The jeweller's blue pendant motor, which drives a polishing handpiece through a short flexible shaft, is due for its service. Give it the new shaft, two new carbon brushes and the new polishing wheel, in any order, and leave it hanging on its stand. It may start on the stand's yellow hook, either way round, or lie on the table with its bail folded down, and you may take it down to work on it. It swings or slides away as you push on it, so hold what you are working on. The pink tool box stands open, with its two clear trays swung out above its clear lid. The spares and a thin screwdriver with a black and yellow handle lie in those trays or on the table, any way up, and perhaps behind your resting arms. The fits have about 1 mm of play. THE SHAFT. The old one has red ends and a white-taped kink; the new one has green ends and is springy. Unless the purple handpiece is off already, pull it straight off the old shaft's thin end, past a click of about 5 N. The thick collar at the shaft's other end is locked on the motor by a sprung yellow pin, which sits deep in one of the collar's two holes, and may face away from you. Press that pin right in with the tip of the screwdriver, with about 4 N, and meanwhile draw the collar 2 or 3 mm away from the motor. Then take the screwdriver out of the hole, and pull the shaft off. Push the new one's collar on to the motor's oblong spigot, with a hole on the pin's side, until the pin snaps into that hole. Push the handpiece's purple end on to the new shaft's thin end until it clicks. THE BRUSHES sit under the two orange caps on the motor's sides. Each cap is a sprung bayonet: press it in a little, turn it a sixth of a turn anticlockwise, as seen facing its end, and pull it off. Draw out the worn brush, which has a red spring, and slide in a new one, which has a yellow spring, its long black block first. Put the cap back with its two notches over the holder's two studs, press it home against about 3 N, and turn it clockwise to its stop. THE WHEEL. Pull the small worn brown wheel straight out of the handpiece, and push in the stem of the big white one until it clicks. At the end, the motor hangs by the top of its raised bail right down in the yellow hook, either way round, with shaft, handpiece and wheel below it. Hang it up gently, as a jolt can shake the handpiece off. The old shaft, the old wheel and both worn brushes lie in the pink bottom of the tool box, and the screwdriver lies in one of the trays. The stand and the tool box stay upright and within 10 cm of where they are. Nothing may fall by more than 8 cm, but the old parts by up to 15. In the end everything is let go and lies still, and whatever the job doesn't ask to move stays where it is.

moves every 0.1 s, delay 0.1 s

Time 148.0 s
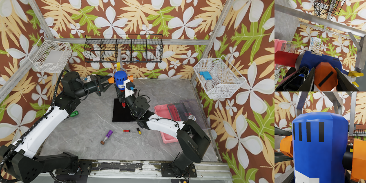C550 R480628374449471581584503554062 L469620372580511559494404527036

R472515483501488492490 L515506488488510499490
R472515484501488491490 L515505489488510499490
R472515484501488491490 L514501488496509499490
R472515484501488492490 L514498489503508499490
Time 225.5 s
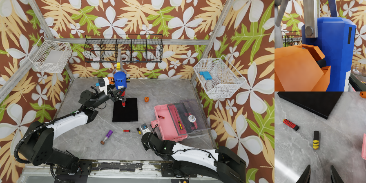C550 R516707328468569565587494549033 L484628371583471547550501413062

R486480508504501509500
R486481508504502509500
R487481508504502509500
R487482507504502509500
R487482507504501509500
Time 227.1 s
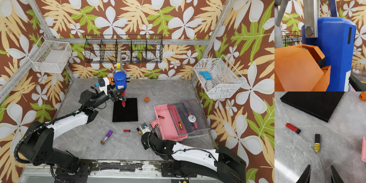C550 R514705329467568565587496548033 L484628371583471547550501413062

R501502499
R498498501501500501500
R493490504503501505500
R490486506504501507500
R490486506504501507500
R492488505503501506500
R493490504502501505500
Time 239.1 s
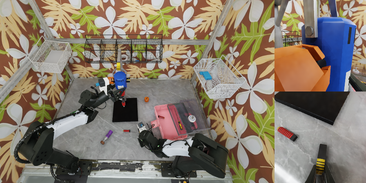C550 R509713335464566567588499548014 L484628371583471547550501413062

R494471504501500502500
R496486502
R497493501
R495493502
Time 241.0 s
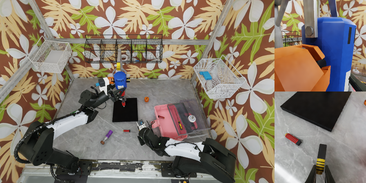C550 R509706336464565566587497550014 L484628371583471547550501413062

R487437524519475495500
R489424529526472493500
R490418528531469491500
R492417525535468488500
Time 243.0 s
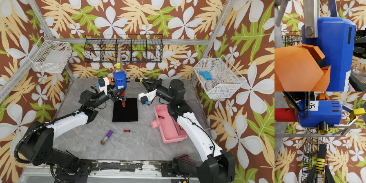C550 R509622370422500562501400501014 L484628371583471547550501413062

R494485501504502502500
R500490501502502502500
R501494499500501501500
R500494498
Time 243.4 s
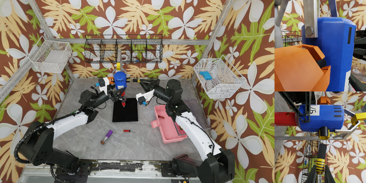C550 R507622370422500562500400501014 L484628371583471547550501413062

R500494498
R500493498
R500493498
R500492498
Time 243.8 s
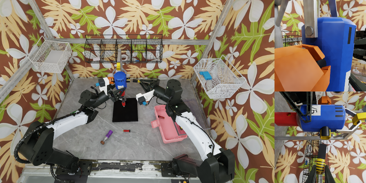C550 R507623370422501562500400502014 L484628371583471547550501413062

R500492498
R500492498
R500492498
R500492498
R500492498
R500493498
R500494498
R500496498
R500497499
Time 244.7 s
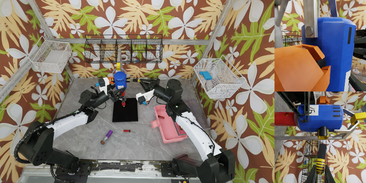C550 R507622370422500562501400501014 L484628371583471547550501413062

R500497499
R500497499
R500497499
R500497499
R500497499
R500498499
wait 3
R498504502499503494500
R496507504498506489500
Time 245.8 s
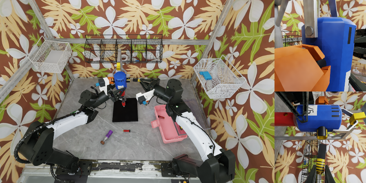C550 R507621370422500563501400501014 L484628371583471547550501413062

R497509504498506487500
R496508504499505488500
R496508505499504489500
R496507503499502493500
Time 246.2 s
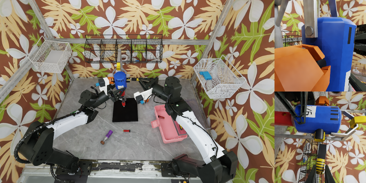C550 R506619369425506566493400501014 L484628371583471547550501413062

R498506503500501496500
R499511504499501497500
R499511504
R499511504
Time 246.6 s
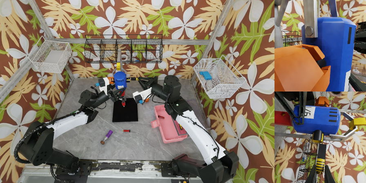C550 R505618369426507567491400501014 L484628371583471547550501413062

R498511503
R498511503
R498511503
R498510503
R498511503
R498510503
R499510503
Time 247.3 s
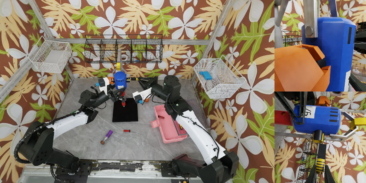C550 R505618369426507567490400500014 L484628371583471547550501413062

R499510503
R499510503
R499510503
R496520504498498496500
R494528506496497495500
R494528506496497495500
R496521504497498497500
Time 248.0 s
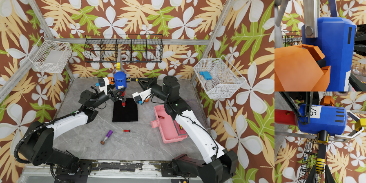C550 R505621370426510567488401502014 L484628371583471547550501413062

R498511501
R501494497501500502500
R505479495503501504500
R504482496503501504500
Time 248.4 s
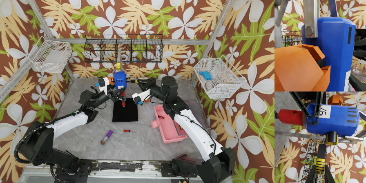C550 R504624371426513566486401503014 L484628371583471547550501413062

R503486496502500503500
R502489497
R501490498
R502490498
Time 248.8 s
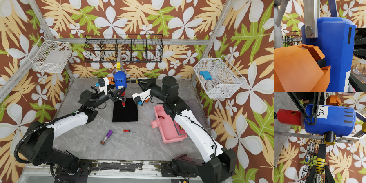C550 R504623370426512566487401503014 L484628371583471547550501413062

R502490498
R502490498
R502490498
R502490498
R502490498
R502490498
R501492499
R500495499
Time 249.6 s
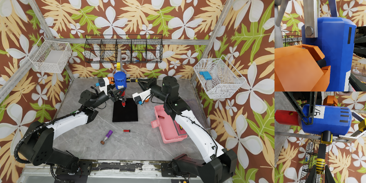C550 R505621370426510567488401502014 L484628371583471547550501413062

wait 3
R498497501502502500500
R497494501503504501500
R495494501503504501500
R493494499503503501500
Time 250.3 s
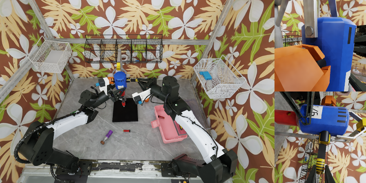C550 R504621370427510567489401502014 L484628371583471547550501413062

R495495500503502501500
R498498500501502500500
R500501500500501500500
hold
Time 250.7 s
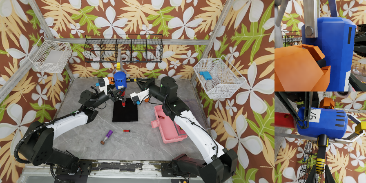C550 R503620369427509568489401501014 L484628371583471547550501413062

hold
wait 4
R499502500
R499502500
R499502500
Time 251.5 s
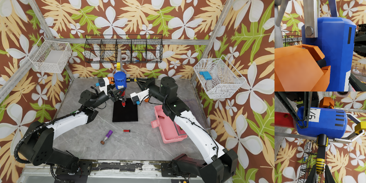C550 R503620369428509569489401501014 L484628371583471547550501413062

R499502500
R499502500
R499502500
hold
R495497502501500501500
R490491504502501502500
R486491504502500503500
R484492506
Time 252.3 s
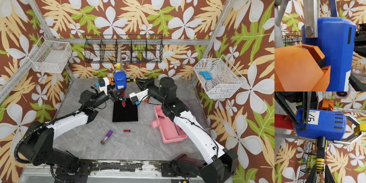C550 R501620369428508569489401500014 L484628371583471547550501413062

R489493506
R489493505501499501500
R487493503501497501500
R485493502501496501500
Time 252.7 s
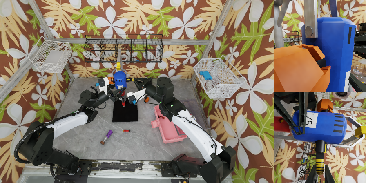C550 R499619370429508570490401501014 L483628372583471548551501414062

R487496499500496500500
R489499497500495500500
R490502495499495499500
R490504494499494499500
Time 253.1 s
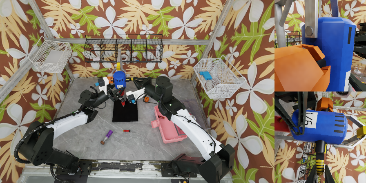C550 R499620371430508571490401501014 L483628372582471549551501414062

R490504494499494499500
R490504495499494499500
R490503495499494499500
R490504494499494499500
R490503494499494499500
R490503495499494499500
R490503494499494499500
R490503495499494499500
R490503495499494499500
R490503495499494499500
R490504495499494499500
R490504495499494499500
R490503495499494499500
R493500493500494502500
R495496492501493506500
R498496493500494508500
R501496493501494510500
R504498495500496508500
R507499497500498506500
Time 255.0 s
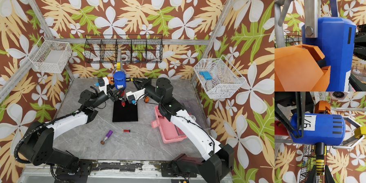C550 R498620370427504569496400501014 L483628372583471548550501413062

R505500499500499503500 L499500502
R504501501499500501500 L499500503
R503501501 L499500503
R504501501 L499500503
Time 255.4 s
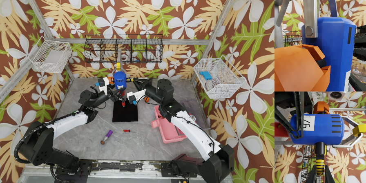C550 R498620370427502568499400502014 L483628371583471547550501413062

R504501501 L499500503
R504501501 L499500503
R504501501 L499500502
R504501501 L499500502
R503501500
R502501500
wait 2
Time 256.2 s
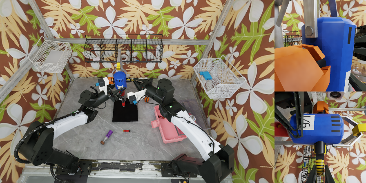C550 R499620370426502567499400502014 L483628371583471547550501413062

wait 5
R496498501501501500500
R491495502
R490495502502501501500
R488495502
R486495501
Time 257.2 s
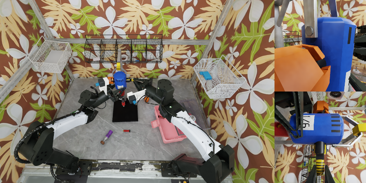C550 R499620370427502569499400502014 L483628372583471548550501413062

R487496501
R490497501501498500500
R492500501500498499500
R492500501
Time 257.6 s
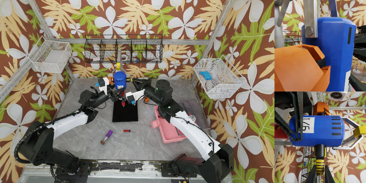C550 R497620370428502569499400502014 L483628372583471548550502414062

R492500501
R492500501
R492500501
R493500501
R495500500
R498500500
hold
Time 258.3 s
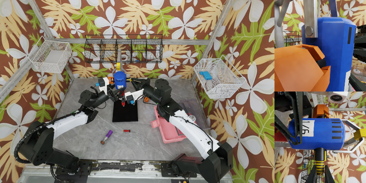C550 R496620370427502568499400502014 L483628372583471548550502414062

hold
R499500500500500500517
R499500500500500500517
R500500501500501500511
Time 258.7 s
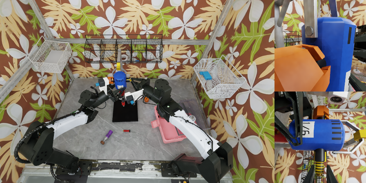C550 R495620370426502567499400502025 L483628372583471548550502414062

R502500503
R502500504
R503500504
R503500504
R502500503500502499500
R513506497498501498500
R523512492496500497500
R533511489496501498500
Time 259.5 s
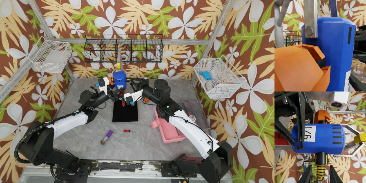C550 R494621369425503566499400503030 L483628372583471548550502414062

R540510488496502499500
R532515494489505502500
R524523502480507505500
R519538518467513510500
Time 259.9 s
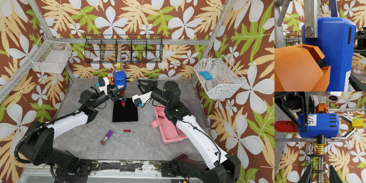C550 R504620365425504566499400505030 L483628372583471548550502414062

R520548530457518513500
R521558537452523514500
R522562539451526514500
R521556533457526513506
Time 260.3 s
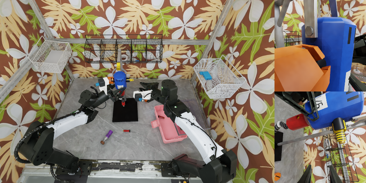C550 R507631370430519569511408537030 L483628372583471548550502414062

R521551529462526511506
R521544525467525510508
R521541524470525510505
R522545525470528510509
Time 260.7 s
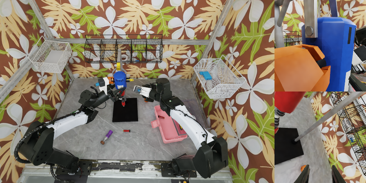C550 R510649379443542570533434567038 L483628372583471548550501414062

R523550526468531510507
R526561530465537511512
R529568532463542512508
R531573533464546512509
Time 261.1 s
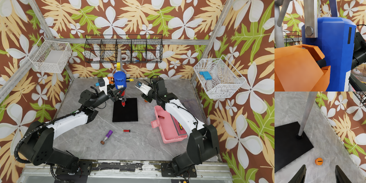C550 R514665387455559567557461572051 L483628372583471548550501414062

R532573532467547511505
R530566529473545509500
R529558526478542507500
R526547521484535504500
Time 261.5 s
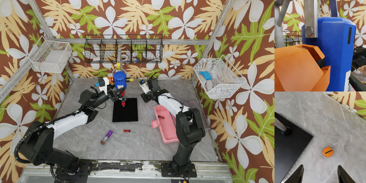C550 R519688397473576559585490552057 L483628372583471548550501414062

R525539517487530502500
R522529512491523500500
R520522509494517499500
R515510507498511499500
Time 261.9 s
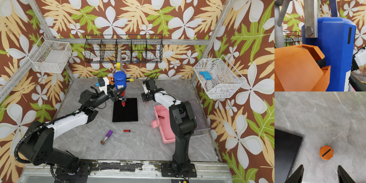C550 R521699402482582554595500530057 L483628372583471548550501414062

R510502508502506500500
R509499507503504499500
R509499507503504499500
R510501505502504498500
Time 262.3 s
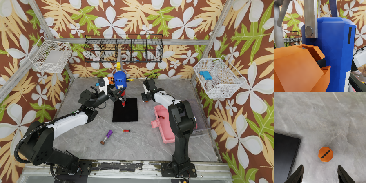C550 R521700403483582555596502527057 L483628372583471548550501414062

R511502504501504498500
R511502503501504498500
R512502503501504498500
R511502503500504498500
R511503502500504498500
R511503502500503497500
R511503502500503497500
R511503502500503497500
R512503502500503497500
R512503502500503497500
R516514508501506496500
R521526514503508496500
R520536516502509496500
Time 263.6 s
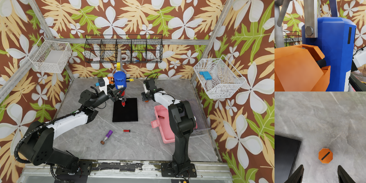C550 R521700404483581557596502526057 L483628372583471548550501414062

R519543514501508496500
R516535509500507496500
R514529506500506496500
R513523506501505496500
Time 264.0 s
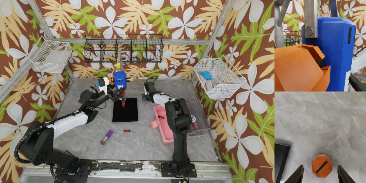C550 R523709407486581557597501523057 L483628372583471548550501414062

R513521504500504496500
R513523503499504496500
R513523502498503496500
R513519501499503496500
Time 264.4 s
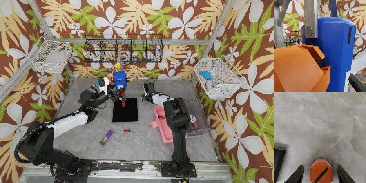C550 R523713409486580558597501522057 L483628372583471548550501414062

R507511499499501498500
R501502497499499499500
R502502497
R505502498
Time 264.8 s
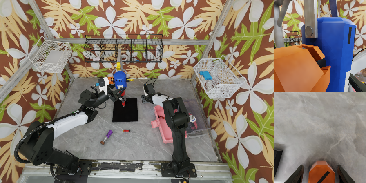C550 R522715409486581558597501522057 L483628372583471548550501414062

R506502498
R506502498
R507502498
R507502498
R507502498
R507502498499501497500
R507502498
R507502498
R506502498
R506502498
R506502498
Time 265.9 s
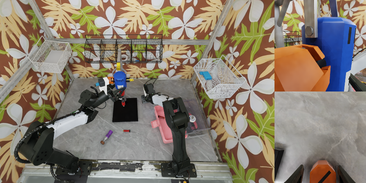C550 R522715409485581557597501523057 L483628372583471548550501414062

R505501499
R505501499
R505501499
R505501499
R505501499
R505500499
R505500500
R505500500
R505500500
R505500500
R505500500
R505500500
R504500500
R503500500
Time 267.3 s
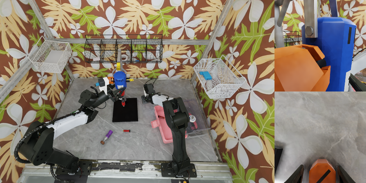C550 R522715408486581556597500523057 L483628372583471548550501414062

R503500500
R503500500
R503500500
R503500500
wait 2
R500500499500500500467
R500500499500500500467
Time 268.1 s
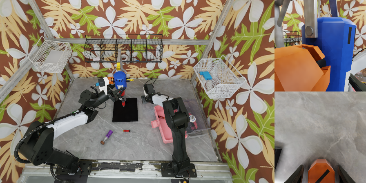C550 R523715408487581556597500523050 L483628372583471548550501414062

R500500499500500500481
R500500499500500501489
R500500499500500501489
R500500499500500500489
R500501498
R500501497499500500490
R501490496
R502479495498500500490
R502469495
